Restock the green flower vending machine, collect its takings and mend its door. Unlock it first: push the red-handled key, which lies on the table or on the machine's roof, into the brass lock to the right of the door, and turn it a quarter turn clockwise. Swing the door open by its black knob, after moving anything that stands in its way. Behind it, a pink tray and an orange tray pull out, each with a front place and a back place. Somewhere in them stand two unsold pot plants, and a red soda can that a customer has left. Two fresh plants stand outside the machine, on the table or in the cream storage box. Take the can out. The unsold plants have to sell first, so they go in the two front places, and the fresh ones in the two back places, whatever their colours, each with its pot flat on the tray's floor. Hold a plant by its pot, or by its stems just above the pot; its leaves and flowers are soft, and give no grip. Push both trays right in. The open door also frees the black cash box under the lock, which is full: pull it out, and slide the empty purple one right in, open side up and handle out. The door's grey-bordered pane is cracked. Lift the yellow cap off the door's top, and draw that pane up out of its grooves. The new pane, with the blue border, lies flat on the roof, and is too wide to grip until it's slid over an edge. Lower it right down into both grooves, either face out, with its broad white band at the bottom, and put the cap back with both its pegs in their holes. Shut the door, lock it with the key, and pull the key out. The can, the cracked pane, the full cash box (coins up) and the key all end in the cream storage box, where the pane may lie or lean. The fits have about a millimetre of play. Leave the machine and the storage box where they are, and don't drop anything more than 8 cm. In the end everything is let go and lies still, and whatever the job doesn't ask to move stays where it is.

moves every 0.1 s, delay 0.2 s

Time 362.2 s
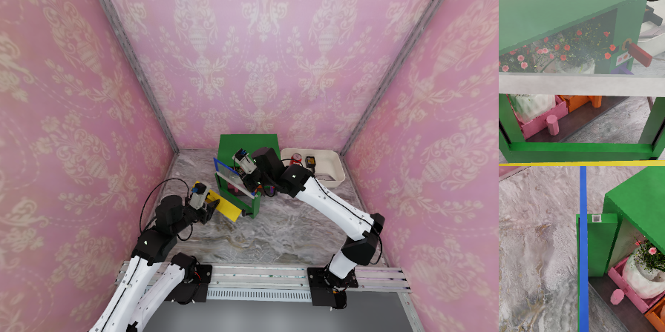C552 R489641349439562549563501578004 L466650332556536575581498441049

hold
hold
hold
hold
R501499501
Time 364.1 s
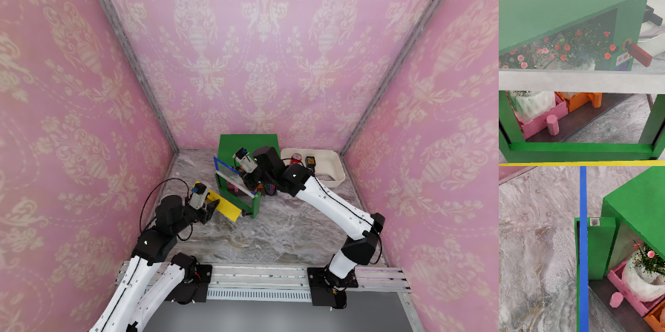C552 R489641349438562548563502578004 L466650332556536575581498441049

R500498499
R500498500
R500498500
hold
hold
hold
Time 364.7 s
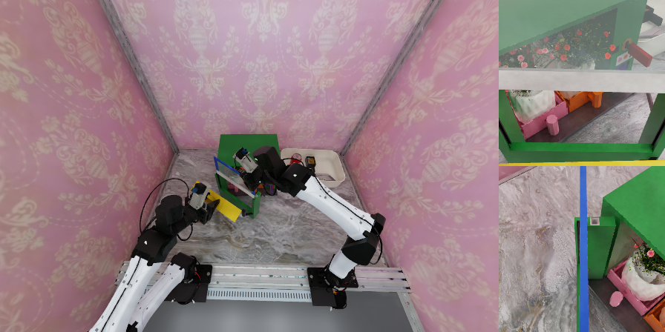C552 R490641349438562548563502578004 L466650332556536575581498441049

R498503501
R498505502
R497507502499500499497
R497510502
R497513502498500498497
R497515502497500497497
R497514502497500497497
R497514502497500497497
R496514503498500498497
R496513503
R496513503
R496513503
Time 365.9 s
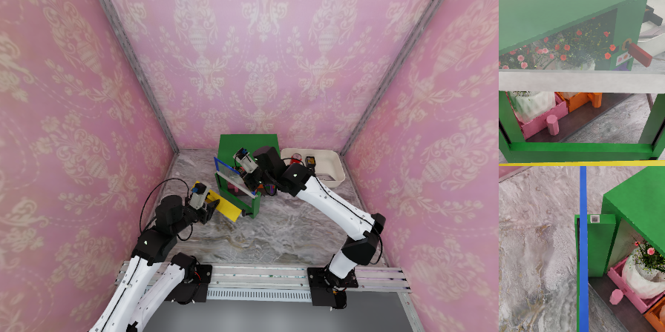C552 R490641349438562548563502578004 L466650332556536575581498441049

R496513503
R496512503
R497510503
R498508502
R500506501
R501503500
R501498499
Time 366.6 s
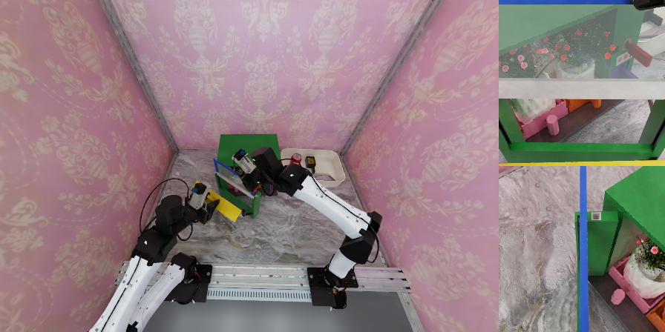C552 R489644350439564547562502578004 L466650332556536575581498441049

R501497499
R502497499
R502497499
R501497499
R501497499
R501497499
R501497499
R501497499
R501497499
R501497499
R501497499
R501497499
R502505499
R503512498
R503520498
R503524498501500501497
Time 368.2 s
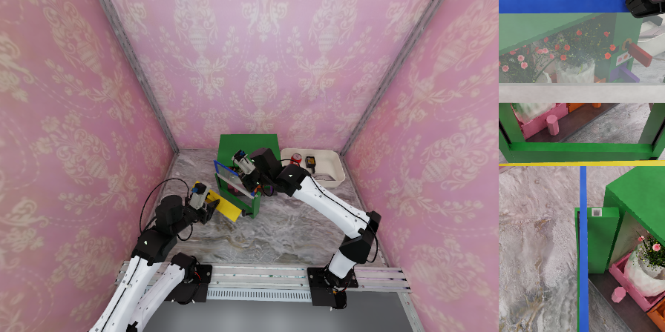C552 R488646350439564547562502578004 L466650332556536575581498441049

R503526499
R503528499
R502528499
R502527499
R502519499
